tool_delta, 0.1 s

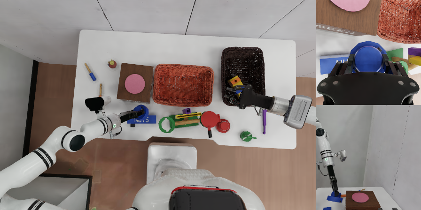R 253 635 94, -92 23 31, 29 -13 95, 19. L -98 788 32, 49 83 27, 86 -52 3, 47. Camera 955, -1 100 8, 100 1 0

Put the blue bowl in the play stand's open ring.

R504503501498503497499 L507534503492495491455
